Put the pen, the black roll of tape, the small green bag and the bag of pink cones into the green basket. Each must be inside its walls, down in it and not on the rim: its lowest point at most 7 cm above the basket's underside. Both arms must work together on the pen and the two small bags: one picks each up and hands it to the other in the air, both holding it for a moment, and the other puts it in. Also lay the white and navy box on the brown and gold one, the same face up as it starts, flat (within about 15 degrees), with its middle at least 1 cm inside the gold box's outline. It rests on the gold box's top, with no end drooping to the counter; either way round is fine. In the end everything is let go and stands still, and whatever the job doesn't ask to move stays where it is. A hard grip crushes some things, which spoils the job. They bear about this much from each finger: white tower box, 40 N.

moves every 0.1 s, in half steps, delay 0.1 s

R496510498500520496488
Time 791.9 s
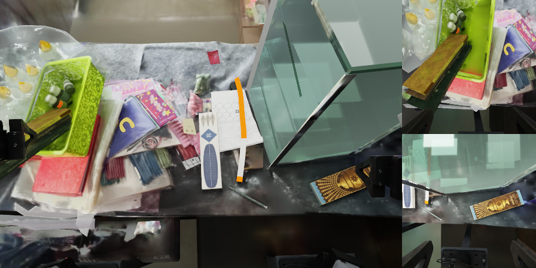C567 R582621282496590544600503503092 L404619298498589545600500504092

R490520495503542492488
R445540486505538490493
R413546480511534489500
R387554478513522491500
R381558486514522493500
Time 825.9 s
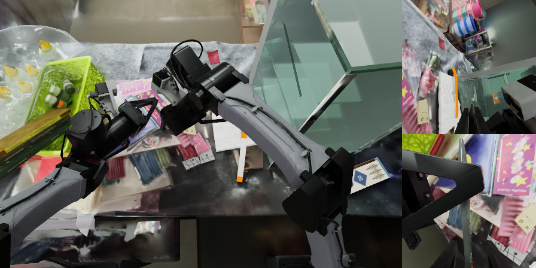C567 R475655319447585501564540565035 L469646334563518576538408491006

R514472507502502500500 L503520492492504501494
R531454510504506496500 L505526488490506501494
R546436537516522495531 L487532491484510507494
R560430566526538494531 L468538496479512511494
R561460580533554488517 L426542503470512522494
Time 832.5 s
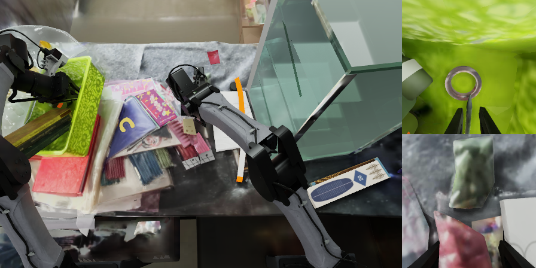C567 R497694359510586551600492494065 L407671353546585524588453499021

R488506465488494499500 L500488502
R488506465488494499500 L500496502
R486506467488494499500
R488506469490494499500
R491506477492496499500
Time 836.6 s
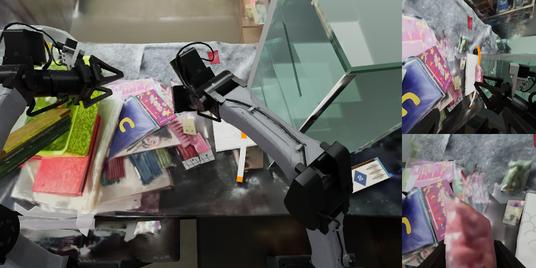C567 R484662342467584543594524526053 L446640343573556538557419510075

R433420480507486543490 L555496488500506474500
R446418500511494539490 L547498487499506478500
R457416517518498533490 L537496492501504482500
R462414526520502531490 L528494496503502486500
R466412530522504530490 L532500504505500490500
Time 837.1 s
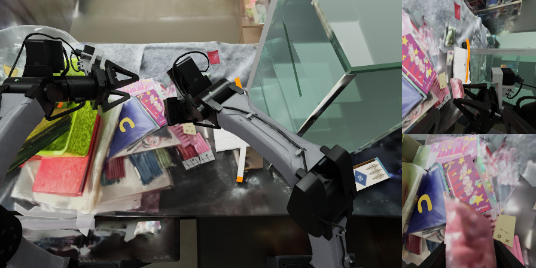C567 R478663333456584530588535532053 L455641341580548535548413510075

R466410532524504528490 L540510509505500492500
R468408532524504528490 L547518511502500494500
R468410532524504528490 L549528517
R470416532522504526490 L543542521
R474436528519504519490 L538558525
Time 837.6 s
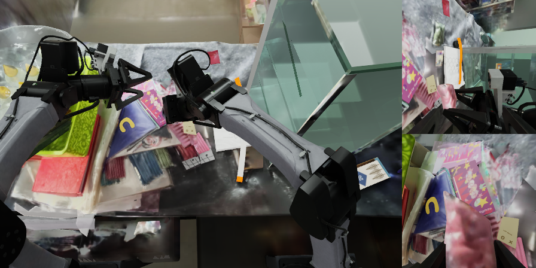C567 R477660334453582532587537532053 L463640342583544535545411506075

R478462523513502513490 L532574524492496501500
R483478519509500509490 L529582522490498501500
R489486513506500506490 L517570515490496501500
R493494510 L505554510492496501500
R498502506 L499542508494496502464
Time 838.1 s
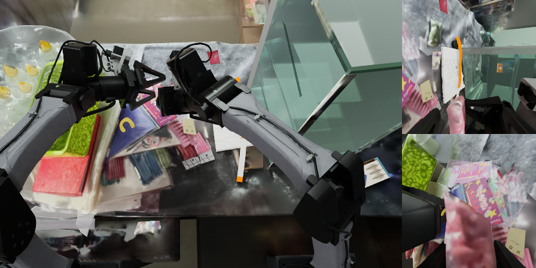C567 R474652337447575539584542534053 L471645344584543534544410506075

R500506502 L495540508496496502464
R502510502 L497540508494496502480
R502512500 L498540506494496502500
R502514500 L498538506494496502500
R502514500 L498528502
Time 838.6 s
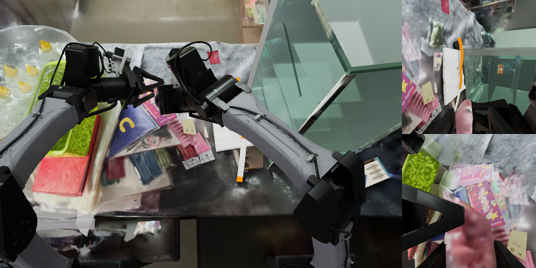C567 R473651337445574540583543535053 L471648345583544534544411507040

R504512500 L498512502498500502460
R502512500 L500500502502500500460
R504510502 L498500502500500502482
R504508502 L494502502498498502488
R504508502 L496502502498498502489
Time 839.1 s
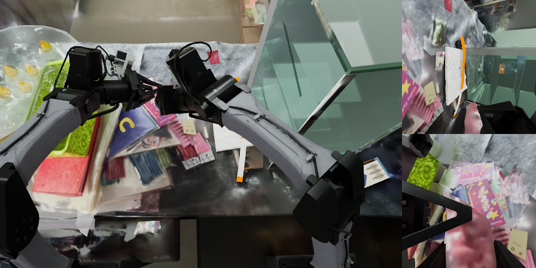C567 R473651337445574539583543535053 L471650345583544534544410507012

R502508502 L496502502498498502489
R502508502
R502508502
R502508502
R502506502
R502506500
R502506500
R502504500
R502504500
hold
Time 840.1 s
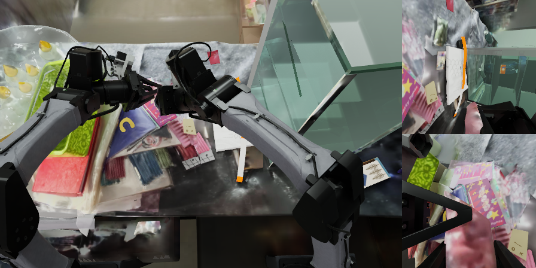C567 R473651337445574539583544534053 L471651345583544533544411508011

hold
hold
hold
hold
hold
hold
hold
L500496500
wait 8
R500502500500500498517
R500502500500500498517
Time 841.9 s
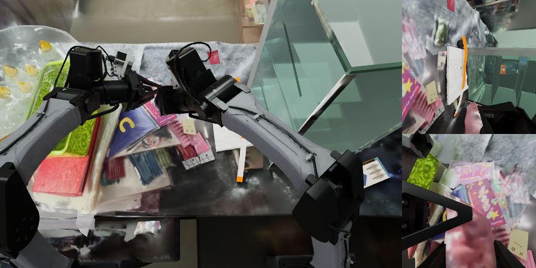C567 R473652337445574539583543535053 L471651345583545533545411509011

R502504500500500498514
L502496498
L502494498
R498498496 L504494498
R519484489500502498500 L503500492500506500490
R539468483500506494500 L503504486498506500490
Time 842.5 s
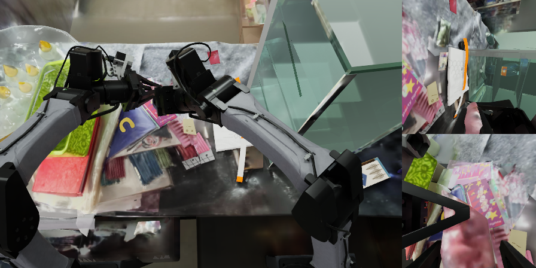C567 R473652337446575539584543534068 L471651345582546535545411510011

R566450496511518487500 L486508499494508504490
R588424510521528483500 L471510512492508505490
R600448541530544470500 L426498535497504518490
R608486569533556460500 L379496548498498528490
R616528592533568450500 L334492525501492540490
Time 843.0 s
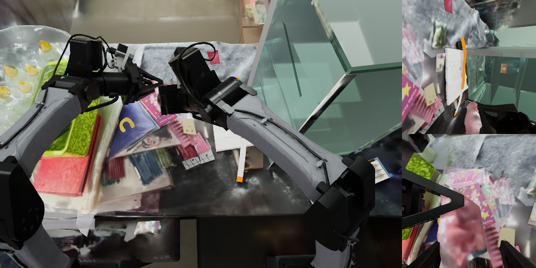C567 R477647338452573548587537532068 L470648349582547531548412507010

R639560609530580440500 L302488495503488550490
R666604625521588429500 L284484470504484558490
R705638644515600419500 L270474457504484564490
R738670656506602414500 L271462449508486563490
R705674636495582429500 L297444446514494559490
